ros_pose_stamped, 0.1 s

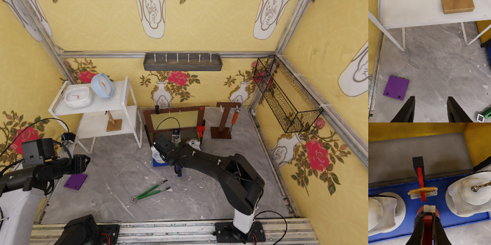R 341 -41 94, 61 -6 -79, -6 -100 3, 11. L 236 345 215, 62 0 -78, 2 -100 1, 44. Camera -63 -63 801, 65 -2 -76, -2 -100 1
right_pose: {position: {x: 0.3413, y: -0.0407, z: 0.0940}, orientation: {x: 0.946, y: -0.021, z: 0.323, w: 0.025}}
right_gripper: {position: 0.0109}
left_pose: {position: {x: 0.2364, y: 0.3451, z: 0.2150}, orientation: {x: 0.945, y: 0.009, z: 0.328, w: 0.001}}
left_gripper: {position: 0.0441}

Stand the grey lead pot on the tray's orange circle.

right_pose: {position: {x: 0.3408, y: -0.0410, z: 0.0924}, orientation: {x: 0.946, y: -0.023, z: 0.321, w: 0.028}}
right_gripper: {position: 0.0257}
left_pose: {position: {x: 0.2365, y: 0.3451, z: 0.2150}, orientation: {x: 0.944, y: 0.009, z: 0.329, w: 0.001}}
left_gripper: {position: 0.0440}
